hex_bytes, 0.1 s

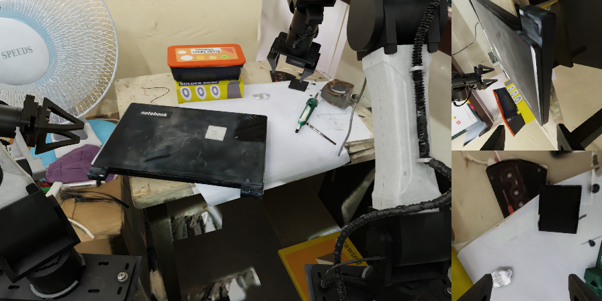R 172 371 719, -3 94 34, 93 15 -35, 69. L -286 382 471, 86 42 28, -48 86 18, 47. Camera 439, 2 67 74, 100 -3 0

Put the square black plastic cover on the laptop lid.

8167FF8157F980A7F84198008008008008008007F1
